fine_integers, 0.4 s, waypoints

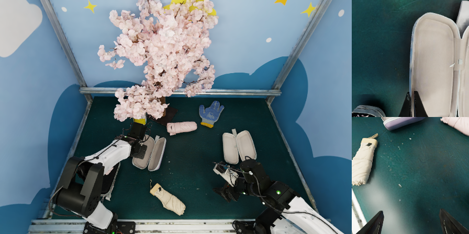R 161 -139 119, 39 58 -72, 83 -56 0, 78. L 337 234 56, 42 10 -90, -21 -96 -20, 3. Camera -122 67 891, 63 -3 -78, -1 -100 3
16106,-13897,11851,-23164,-12412,-9373,7843,33731,23436,5649,-28986,3779,-6123,311

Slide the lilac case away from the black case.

16116,-13889,11860,-23159,-12411,-9383,7955,29557,12758,6678,-28637,7583,-6328,0
